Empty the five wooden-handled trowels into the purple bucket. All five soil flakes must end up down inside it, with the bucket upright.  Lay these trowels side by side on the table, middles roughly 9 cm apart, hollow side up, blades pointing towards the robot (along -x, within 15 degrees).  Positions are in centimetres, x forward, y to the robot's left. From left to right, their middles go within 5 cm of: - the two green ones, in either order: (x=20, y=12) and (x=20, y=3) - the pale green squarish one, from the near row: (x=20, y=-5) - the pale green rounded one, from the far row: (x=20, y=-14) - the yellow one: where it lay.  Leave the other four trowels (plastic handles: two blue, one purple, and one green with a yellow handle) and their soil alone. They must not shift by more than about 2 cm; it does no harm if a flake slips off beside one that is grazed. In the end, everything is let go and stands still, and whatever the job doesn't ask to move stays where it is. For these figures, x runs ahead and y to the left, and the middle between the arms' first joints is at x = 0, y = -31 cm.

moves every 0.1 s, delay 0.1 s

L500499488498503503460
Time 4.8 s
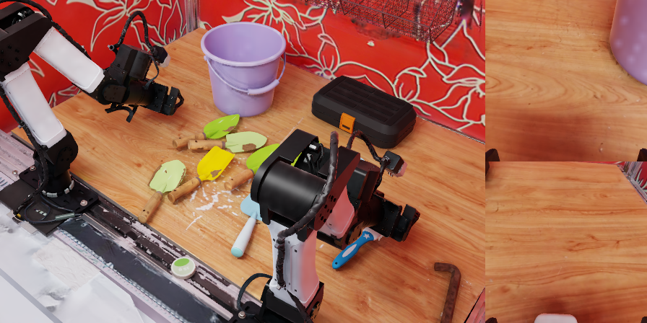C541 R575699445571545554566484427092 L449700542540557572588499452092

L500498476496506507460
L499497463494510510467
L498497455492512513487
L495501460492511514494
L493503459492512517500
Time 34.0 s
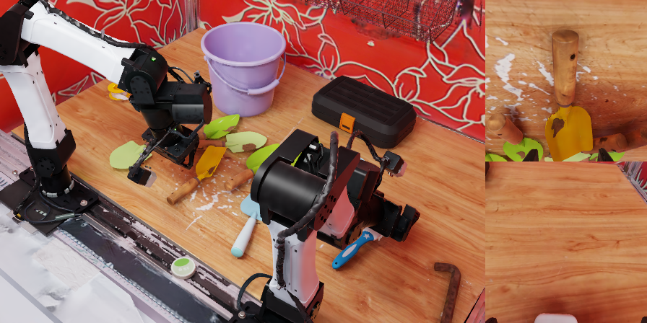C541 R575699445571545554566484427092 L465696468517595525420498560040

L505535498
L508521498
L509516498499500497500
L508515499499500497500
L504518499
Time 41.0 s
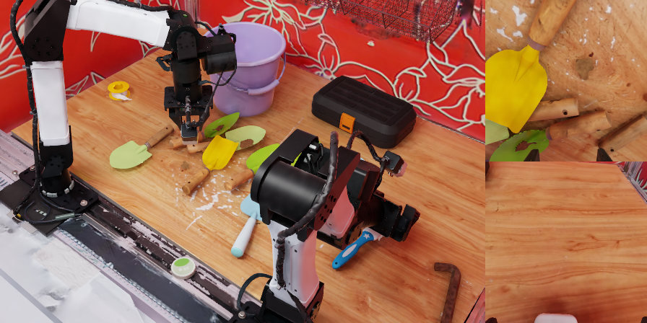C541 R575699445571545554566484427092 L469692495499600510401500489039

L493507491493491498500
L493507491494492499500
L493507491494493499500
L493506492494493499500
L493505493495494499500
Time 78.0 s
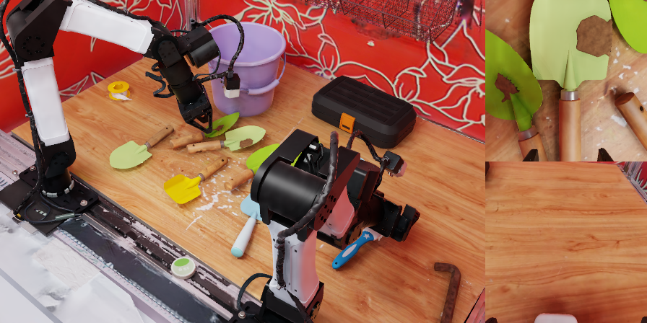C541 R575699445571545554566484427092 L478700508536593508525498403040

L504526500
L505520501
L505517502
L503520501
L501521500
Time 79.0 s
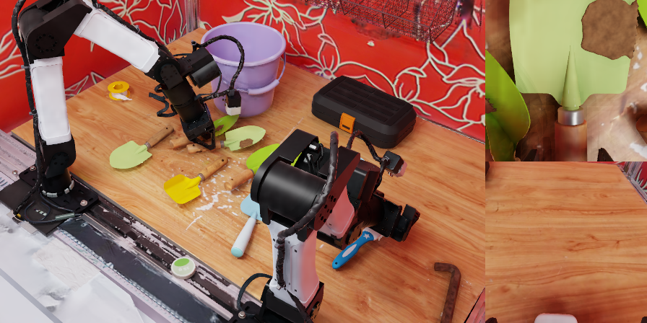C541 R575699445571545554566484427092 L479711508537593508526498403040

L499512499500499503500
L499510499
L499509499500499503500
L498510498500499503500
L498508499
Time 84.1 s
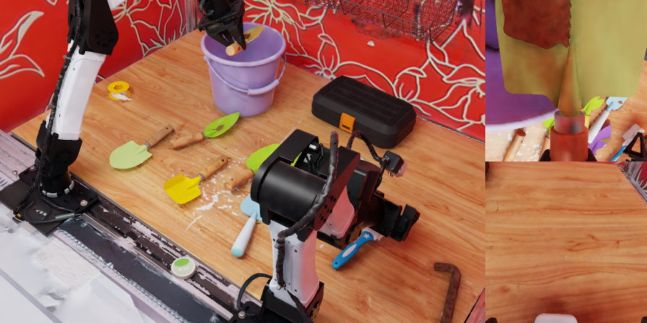C541 R575699445571545554566484427092 L495661532546588493588453491021

L506491514480481490490
L507491513480481489490
L510489514480482488490
L510488514480483487490
L511487513479484487490
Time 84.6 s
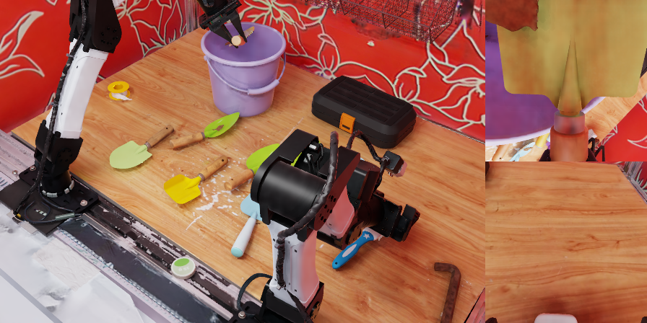C541 R575699445571545554566484427092 L497661539558581486580447528021

L511485513478484486490
L510483512477485486490
L510481512477486486490
L510480511476487487490
L510478510476487487490
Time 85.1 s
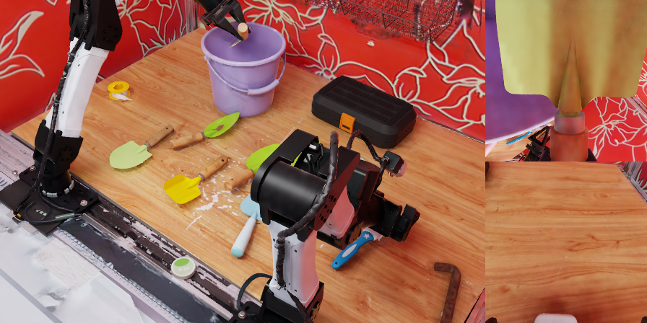C541 R575699445571545554566484427092 L499659545570569481565450557021

L510475510475488487490
L509473509475489487490
L509472510474491487490
L508472509473492487490
L506476505480495489490
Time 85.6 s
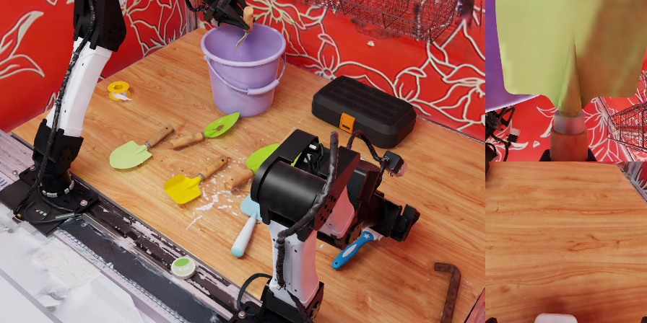C541 R575699445571545554566484427092 L502654549579556476551461577021

L503481500486498492490
L501484497492500494490
L501486497496501495490
L500489498497502495490
L500489498498502495490
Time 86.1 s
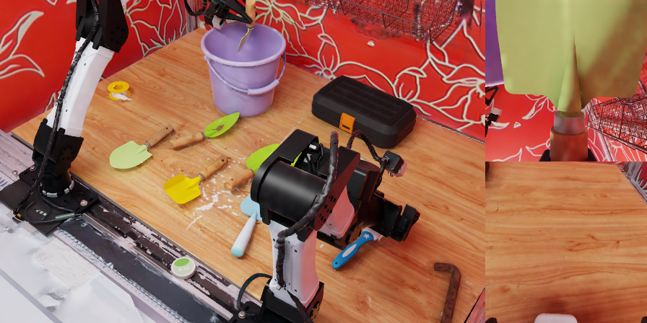C541 R575699445571545554566484427092 L503652550582550473547467582021

L500491498498501496490
L499495499
L499497500
L499498500
hold
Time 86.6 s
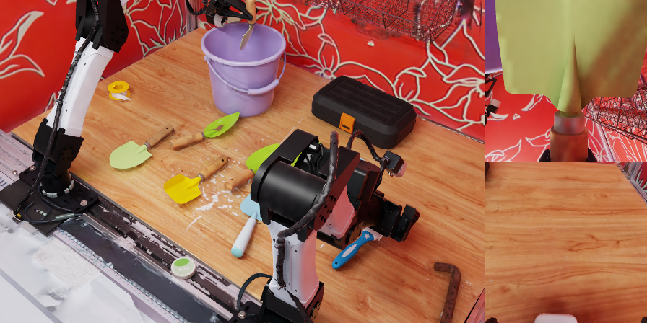C541 R575699445571545554566484427092 L503650550584547471547467582021

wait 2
L497498495505500503490
L496497491508499507490
L492495484514498512490
L487491478520497516490
L484485472524498519490
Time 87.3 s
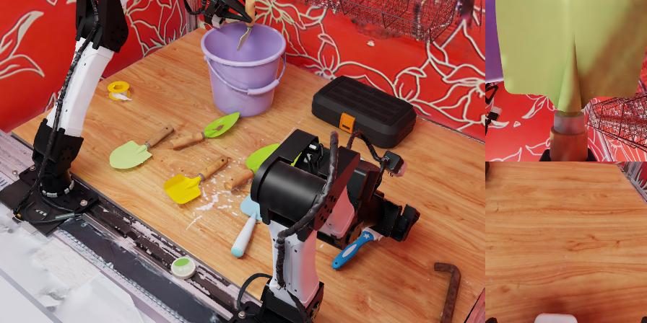C541 R575699445571545554566484427092 L502651548580555476548466581021

L480485472525499520490
L476492478525498522490
L472499483525497524490
L465505486524496525490
L460508486522496526490
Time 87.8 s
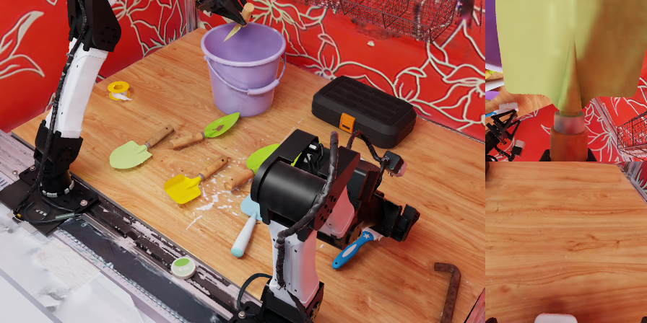C541 R575699445571545554566484427092 L498648537565576492557458571021

L454515489519494527490
L451519493518493527490
L459518498514494522490
L460519500512493520490
L460520502511492519490
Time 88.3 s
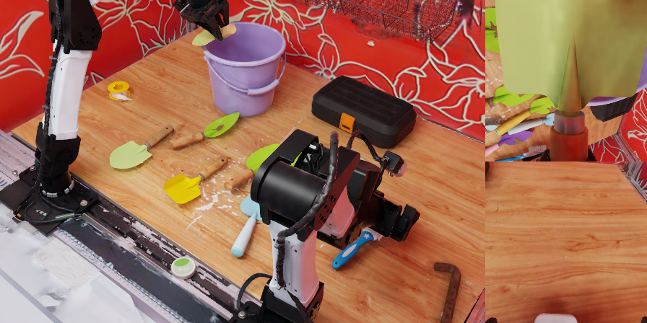C541 R575699445571545554566484427092 L484655532542590505564466569021

L458523500510491519490
L459521502510491518490
L459521504510490517490
L458522504509489517490
L467515505508491513490
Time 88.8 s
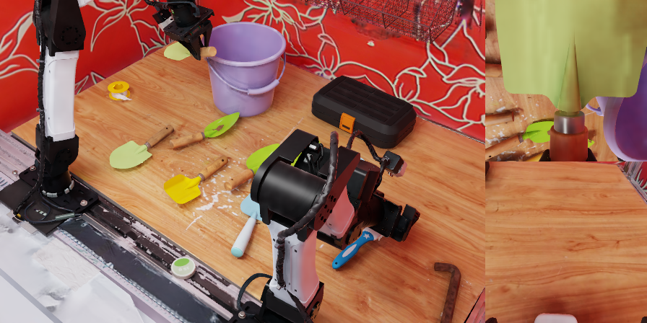C541 R575699445571545554566484427092 L470667529521597511563478574021

L467514506508491513490
L465516506508490513490
L459522504507489516490
L464516505507491514490
L464515507507490513490
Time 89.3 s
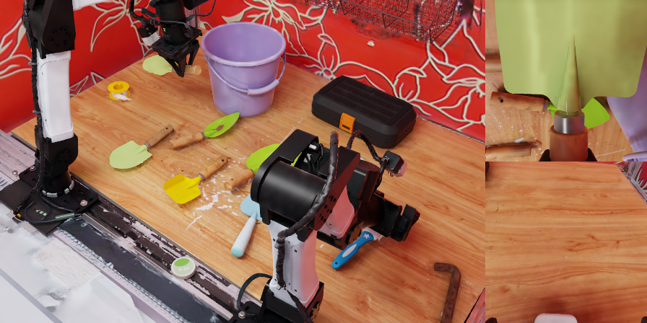C541 R575699445571545554566484427092 L460678528505599513558487581021

L462517507507489514490
L456522506506488516490
L463515506506491514490
L464516506506491514490
L462517507506490514490
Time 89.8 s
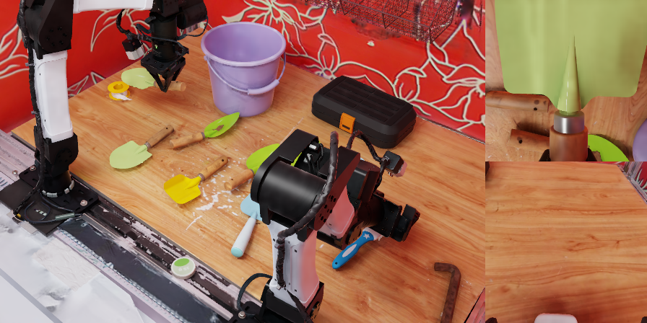C541 R575699445571545554566484427092 L449688528491599512549493587021

L457523505505488516490
L463516506505490514490
L465517506505491514490
L465522506504491514490
L461528504503490516490
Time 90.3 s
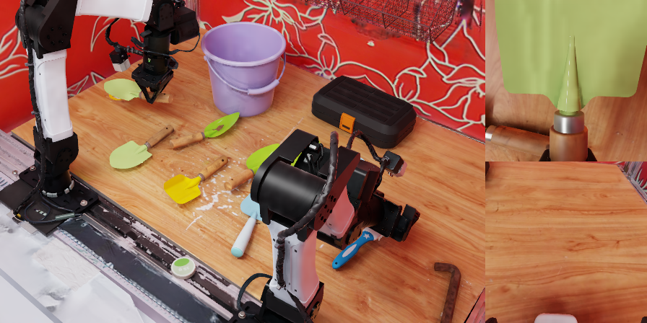C541 R575699445571545554566484427092 L440696528481598511538497592021

L465524504503492515490
L475523505503495513490
L481521505503498511490
L484521504503500510490
L484519503502500509490
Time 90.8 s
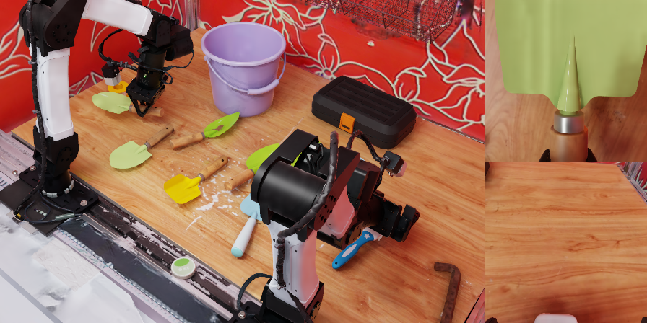C541 R575699445571545554566484427092 L435707528475596508531500595021

L484515503502500509490
L485512503502500509490
L485510501502501509490
L484510500502501510490
L483509500501501510490
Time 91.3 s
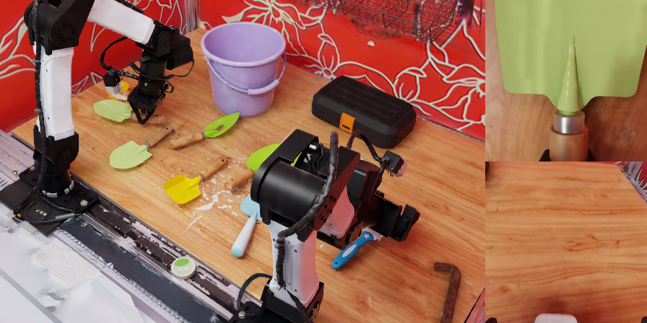C541 R575699445571545554566484427092 L435711529475596509530499595021

L483509500501501510490
L484507500501501510490
L483504499501501510490
L483502500501501510490
L483501499501501510490
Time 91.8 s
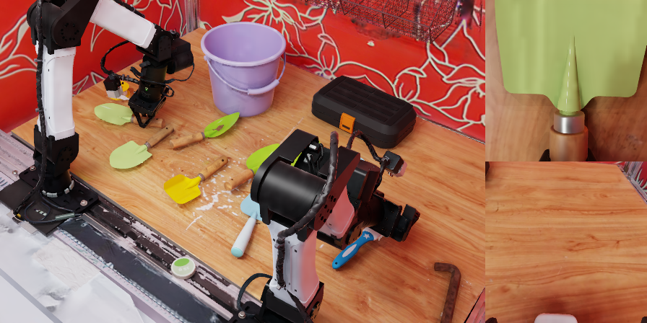C541 R575699445571545554566484427092 L435714529475596509530498595021

L483501499501501510490
L482501498501501510490
L484500498500501509490
L487500498500501508490
L491500498499500506490
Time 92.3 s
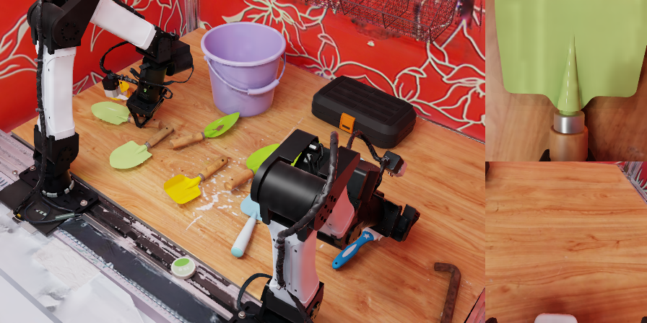C541 R575699445571545554566484427092 L432714530470595511530498595021

L494499498499500503490
L498499498
hold
hold
hold
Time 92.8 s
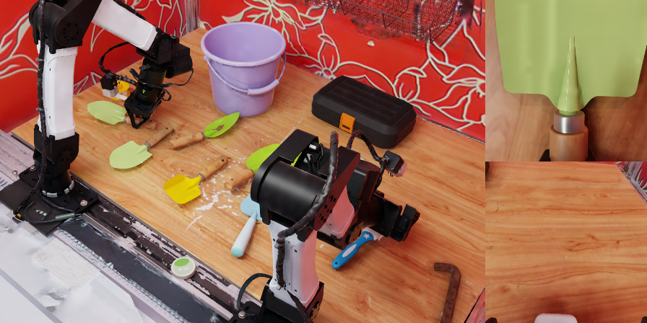C541 R575699445571545554566484427092 L430714529466594510530500595021

hold
L501499500500500499520
L501499500500500499520
L501499500500500499514
hold
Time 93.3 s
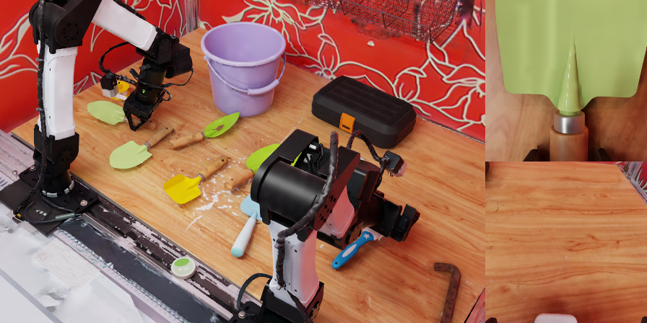C541 R575699445571545554566484427092 L430714529466594510530501595040

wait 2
L502490500499500495500
L502480500497501492500
L503474500494505487500
L506472500492509483500
L508476499490514482500
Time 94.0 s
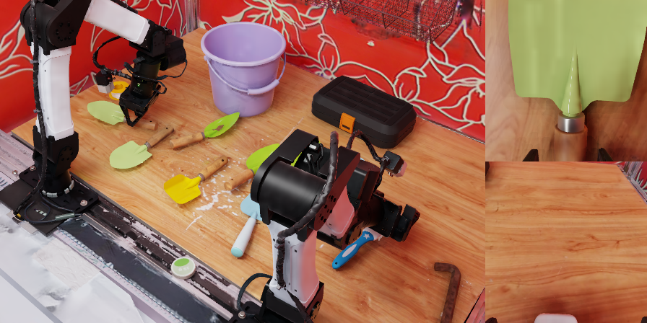C541 R575699445571545554566484427092 L429708530475596507530501595040

L509481497490518481500
L510483497491520481500
L511483498493521480500
L511487498494540485500
L512491499496559490500
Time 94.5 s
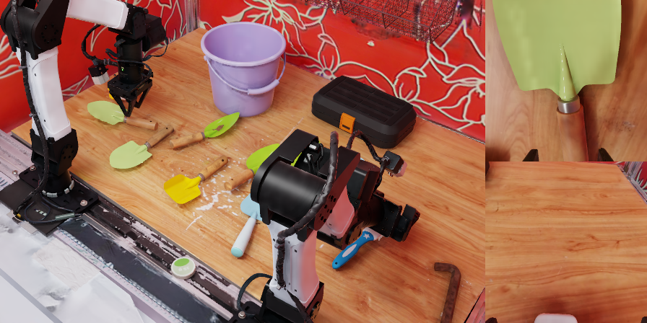C541 R575699445571545554566484427092 L428703529494600499550504587040

L511495500498575493500
L510495502499582495500
L508496503500585495500
L508495503500586496500
L508495504500587496500
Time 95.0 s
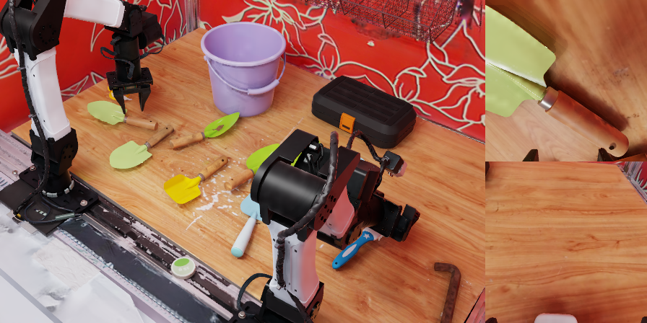C541 R575699445571545554566484427092 L429703529497600497599503513040

L508495504501588495500
L508495505501588495500
L509496506501588495500
L508496506501588495500
L508495506501588495500
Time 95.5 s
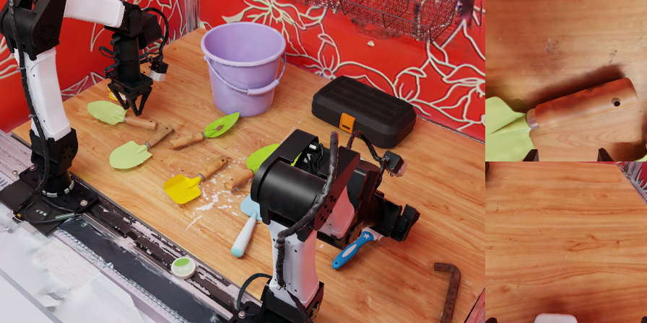C541 R575699445571545554566484427092 L430703529496600496562499422040

L508495506502588495500
L508495507502589495500
L508496507502565495500
L509496507503541496500
L509496507503522496500
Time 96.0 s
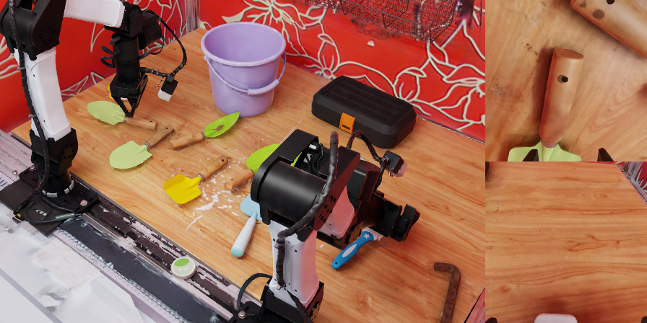C541 R575699445571545554566484427092 L430703528496600496480495402040

L509496507503512496500
L509495507503507496500
L509495507504504496500
L508496507503502496500
L507496506503501497500
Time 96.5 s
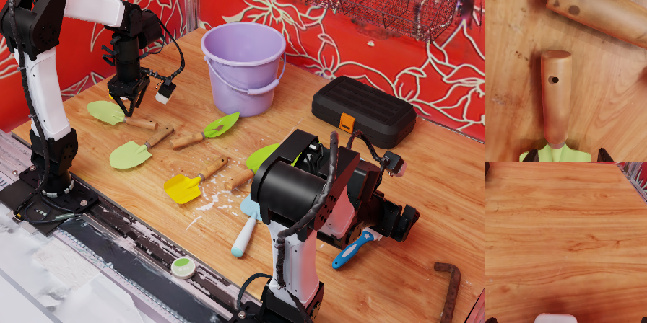C541 R575699445571545554566484427092 L431702529496600497470496405040

L506497505502500497500
L505498503
L503499500
L502499499
hold
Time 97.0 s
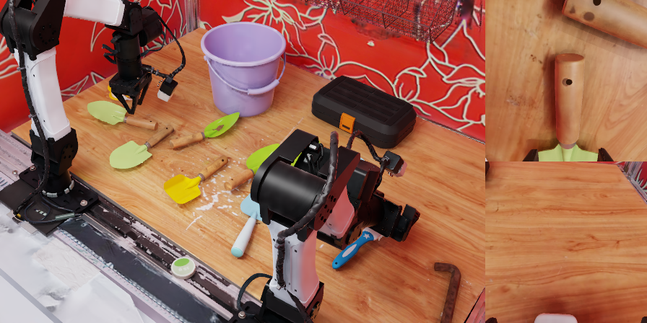C541 R575699445571545554566484427092 L432702530499600499470499405040

hold
hold
hold
L498510500500501500500
L496518500
L495519499
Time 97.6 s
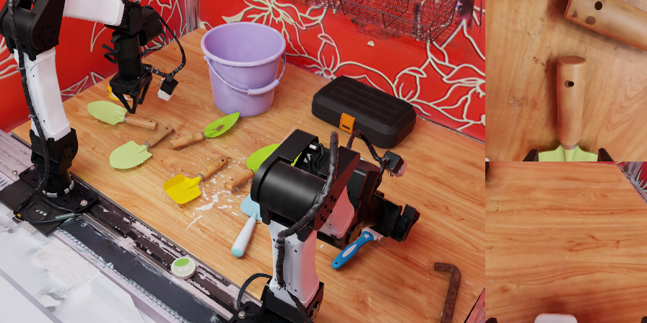C541 R575699445571545554566484427092 L433702531500600500470500405040

L495522498
L496522499
L496523499
L495523498498501502500
L495522498497501502500
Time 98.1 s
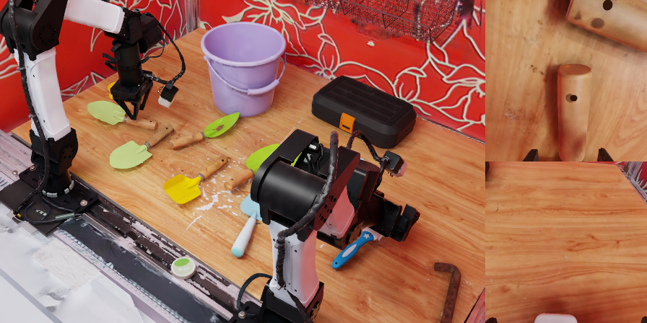C541 R575699445571545554566484427092 L433707531501600502469502405040

L495522497497501502500
L494521497497500502500
L494521496497500502500
L494519496497500502500
L494516496497500503500
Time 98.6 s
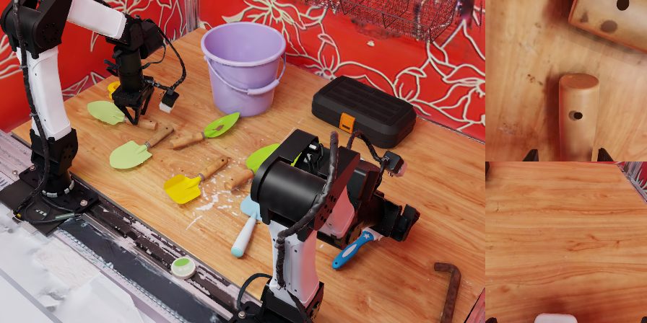C541 R575699445571545554566484427092 L433711531501600502468503405040

L494514496496500503500
L493512495496500503500
L493512495496500503500
L493511495497500502500
L493511495497500502500
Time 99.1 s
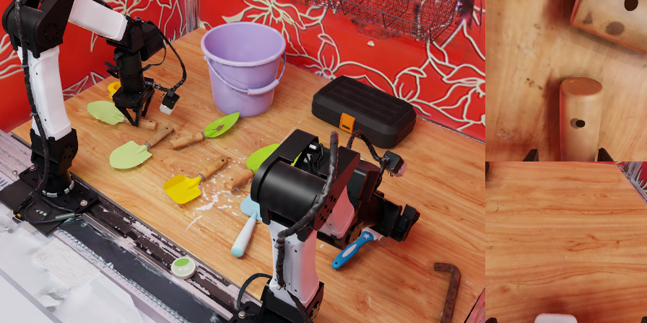C541 R575699445571545554566484427092 L433713531501600502468502405040

L494509495497500502500
L496506497498500502500
L498503499
hold
hold
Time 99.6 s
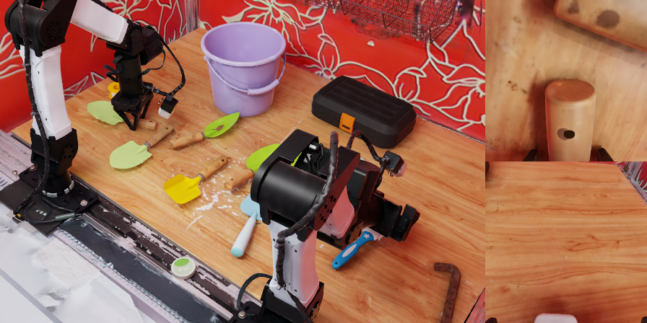C541 R575699445571545554566484427092 L432715530500600499468499405040

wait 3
L499499500500500500472
L499500500500500500472
L500500500500500500485
L500500500500500500492
L500500500500500500492
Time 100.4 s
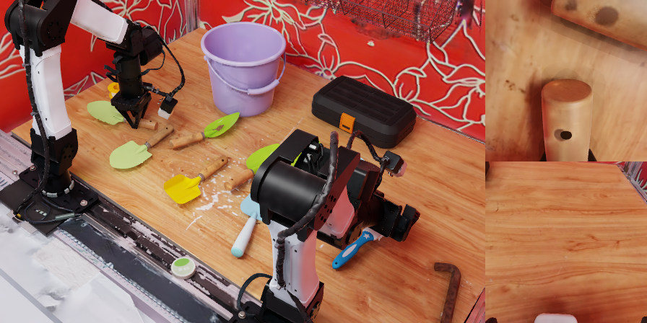C541 R575699445571545554566484427092 L431715530500600499468499405021

L500500500500500500492
L500493499
L501486498500498500490
L503475495500493501490
L506464492500487500490
L511457490502480500490
L513457485502476500490
L514463478501473500490
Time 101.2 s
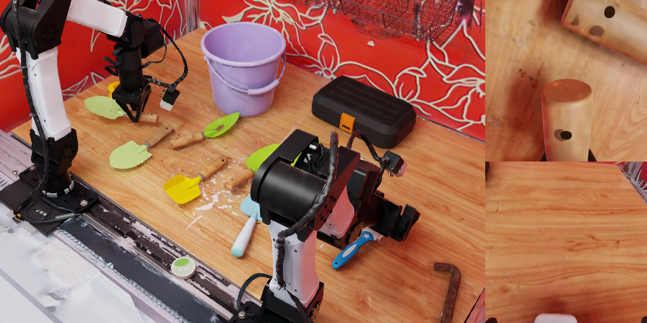C541 R575699445571545554566484427092 L434706528499600499481499402021

L514469474500470501490
L517473472500469500490
L520476471501468500490
L522479470502467499490
L523482469503466499490
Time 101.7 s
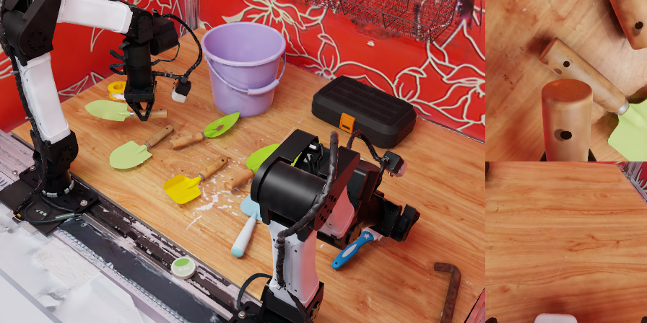C541 R575699445571545554566484427092 L441699516497600498512498401021

L524485470503466499490
L525488470503465498490
L525492472503465498490
L526494473503465497490
L525497475503465497490
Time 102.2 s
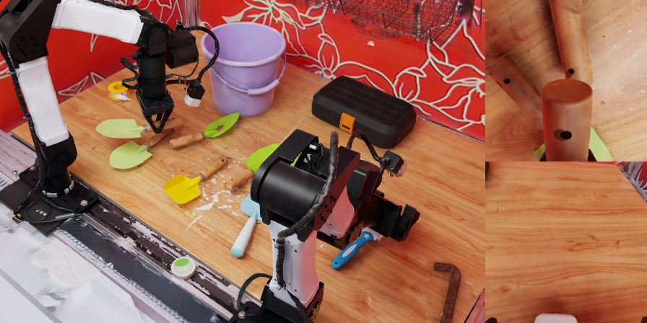C541 R575699445571545554566484427092 L450699503496600499544500410021

L526501478502465496490
L526509480502465496490
L525516482501466496490
L519513488501474497490
L512516494500482497490
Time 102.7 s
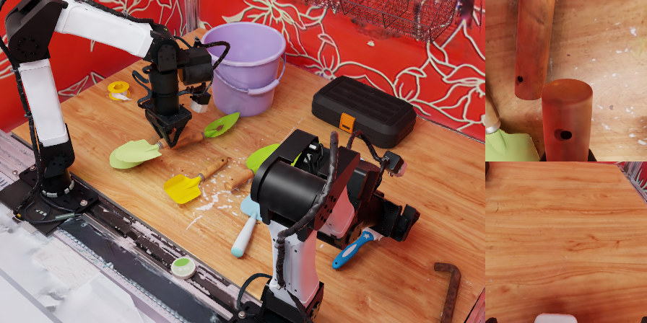C541 R575699445571545554566484427092 L457703494497600499572502431021

L509517498500489497490
L506519499500493498490
L507517499501495498490
L508513499501496497490
L508510500501497497490
